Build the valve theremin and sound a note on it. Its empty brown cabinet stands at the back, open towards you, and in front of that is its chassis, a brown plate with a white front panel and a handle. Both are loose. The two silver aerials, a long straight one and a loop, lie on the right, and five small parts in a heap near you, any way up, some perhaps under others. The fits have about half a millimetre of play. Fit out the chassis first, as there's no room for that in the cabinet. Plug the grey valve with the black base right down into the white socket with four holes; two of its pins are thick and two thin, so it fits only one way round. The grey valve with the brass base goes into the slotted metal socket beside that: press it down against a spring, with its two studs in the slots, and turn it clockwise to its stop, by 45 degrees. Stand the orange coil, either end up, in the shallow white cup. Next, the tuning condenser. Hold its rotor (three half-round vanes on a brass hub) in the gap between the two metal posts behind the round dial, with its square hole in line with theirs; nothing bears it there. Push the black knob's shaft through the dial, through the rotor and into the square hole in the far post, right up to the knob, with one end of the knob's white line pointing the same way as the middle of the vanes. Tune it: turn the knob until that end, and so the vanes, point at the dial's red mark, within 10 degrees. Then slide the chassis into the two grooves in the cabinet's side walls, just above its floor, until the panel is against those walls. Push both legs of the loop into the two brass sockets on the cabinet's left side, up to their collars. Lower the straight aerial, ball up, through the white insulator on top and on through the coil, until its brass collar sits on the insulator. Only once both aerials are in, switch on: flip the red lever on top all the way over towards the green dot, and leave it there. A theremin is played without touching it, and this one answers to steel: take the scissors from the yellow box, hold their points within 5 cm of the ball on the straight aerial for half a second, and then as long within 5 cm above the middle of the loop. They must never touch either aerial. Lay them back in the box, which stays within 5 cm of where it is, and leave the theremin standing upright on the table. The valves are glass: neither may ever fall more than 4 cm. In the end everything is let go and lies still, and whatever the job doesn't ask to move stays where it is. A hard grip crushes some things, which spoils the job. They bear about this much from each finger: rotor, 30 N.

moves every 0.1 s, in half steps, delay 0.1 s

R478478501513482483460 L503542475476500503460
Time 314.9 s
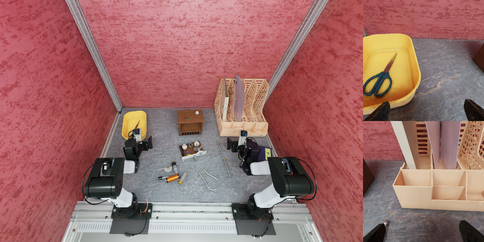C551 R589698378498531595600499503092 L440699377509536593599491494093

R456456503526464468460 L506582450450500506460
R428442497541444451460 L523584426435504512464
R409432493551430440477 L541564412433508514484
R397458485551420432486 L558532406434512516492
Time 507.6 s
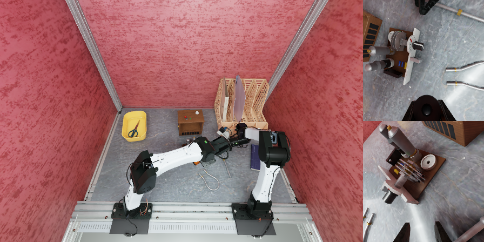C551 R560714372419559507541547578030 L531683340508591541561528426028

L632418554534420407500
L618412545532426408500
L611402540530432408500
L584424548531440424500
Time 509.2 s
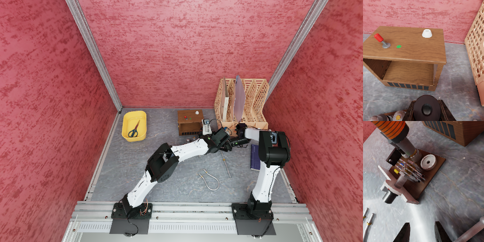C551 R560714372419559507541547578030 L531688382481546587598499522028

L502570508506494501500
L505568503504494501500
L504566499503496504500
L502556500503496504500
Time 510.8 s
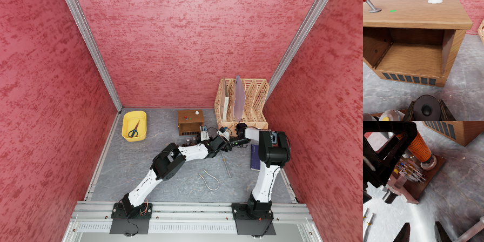C551 R560714372419559507541547578030 L530703383475543587596502526028

L502496500
L504496497
L502496498
L502496498
L502496498
L502496500
L502496500
L502492500502500502500
L502488502505500503500
L504492499507498505500
L506494499509498506500
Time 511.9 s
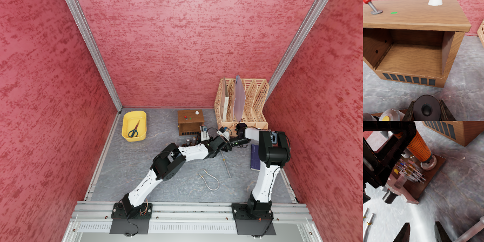C551 R560714372419559507541547578030 L530703383475542587596502527028

L507504496510500508500
L509514496508500509500
L505524495504502509500
L501534496500502512500
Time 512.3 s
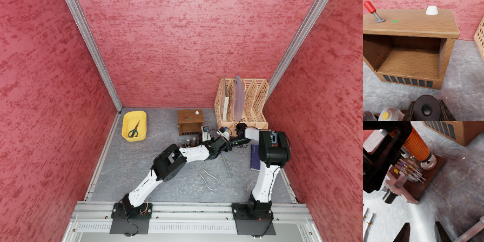C551 R560714372419559507541547578030 L532701382475538589596501527028

L495532497498500511500
L496528499500500508500
L496524499499500506500
L496522499499500506500
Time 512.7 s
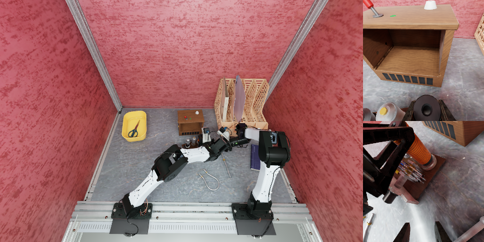C551 R560714372419559507541547578030 L532703382474537589596503526028

L498520498497500507500
L500518498497500507500
L500520498497500507500
L502520498497500507500
L502516498
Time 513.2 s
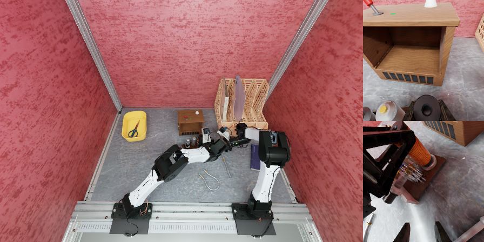C551 R560714373419559507541547578030 L532704381474536589596504527028

L504510497
L505510497
L505510497
L505510497
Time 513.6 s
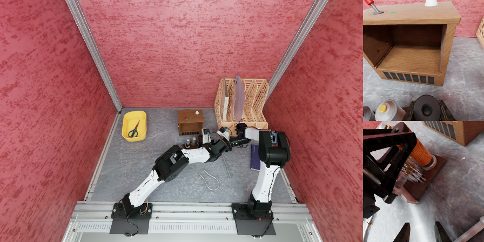C551 R560714373419559507541547578030 L532705381473535589596505527028

L505510497
L505510497
L505510497
L505510495
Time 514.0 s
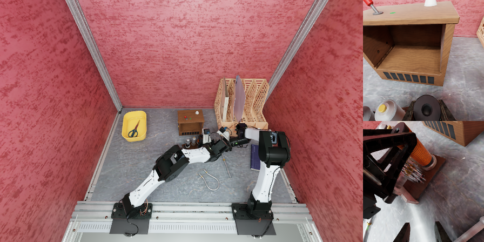C551 R560714373419559507541547578030 L532705382472535589596506527028

L505510495
L503510495
L505508497
L504508497
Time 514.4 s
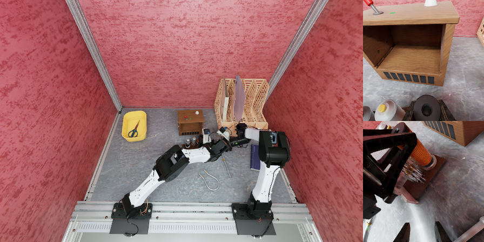C551 R560714373419559507541547578030 L532705382472535589596506528028

L504508497
L504508497
L504508497
L504508497
L504508497
L504508497
L502508498
L502506498
L502506498
L502506498
L502506498
L502506498
L502506498
L502506498
L502506498
L502506498
L501510496495504497500
L501514496491504496500
L500516498488504492500
L496512501488502490500
L495510503485502489500
L495506507485504487500
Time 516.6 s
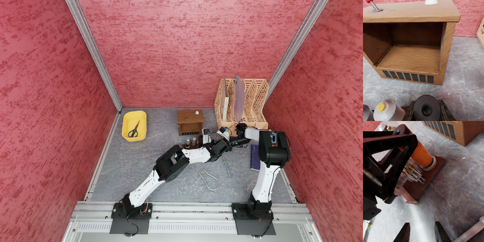C551 R560714373419559507541547578030 L532705381472536589596504528028

L494504509483504487500
L494504509485504487500
L496504509487504488500
L496504509488504492500
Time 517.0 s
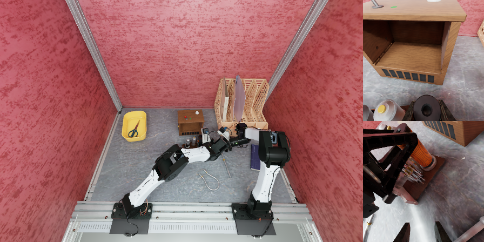C551 R560714373419559507541547578030 L531705382473539588596502528028

L495506507488504492500
L495506507488504492500
L495506507490504492500
L495506507491504494500
L495506507491504494500
L495506507491504494500
L495506507491504494500
L495506507491504494500
L495506507491504494500
L495506507491504494500
L495506507491504494500
L495506507491504494500
L495506507491504494500
L495506507491504494500
L495506507491504494500
L499500504495502497500
L500496500500500500500
L500496500500500500514
L500496500500500500509
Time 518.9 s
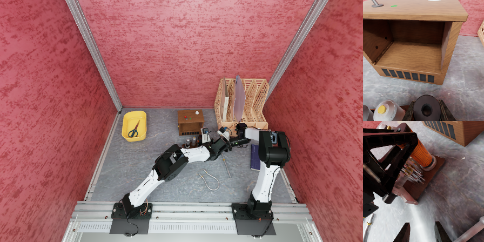C551 R560714373420559507541547578030 L532706381474540588596502528030

L496494503500498500505
L487474515507494496500
L489474517507494494500
L491472516509494494500
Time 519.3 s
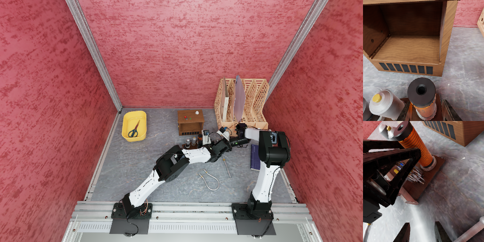C551 R560714373420559507541547578030 L532708379475543587597505525038

L491474516509494494500
L493474516507494494500
L493474514507496494500
L490474502505494497500
L484474493504492501500
L485466479499494504500
L489458466496498509500
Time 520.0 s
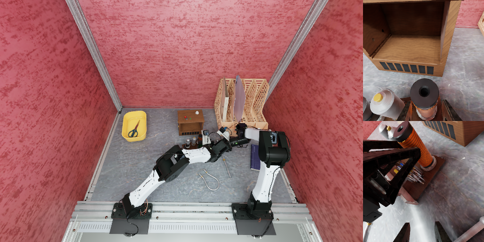C551 R560714373419559507541547578030 L532709379474543586596505527038

R501486506498506498495 L497436464488504513500
R502472510493510497495 L504420458483510518500
R500442541509522494495 L510400469475520516500
R498412570529532490500 L509386486468526513500
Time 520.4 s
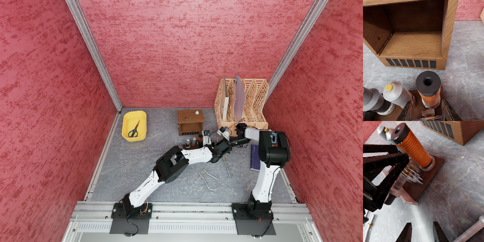C551 R561713373420559508544549575026 L532706375474548583596511524038

R493404567542550485500 L506376517461538508500
R490416549545562482500 L502370540456546503500
R483452506541578481500 L480382570455560501500
R486470491541590479500 L466394583455572499500
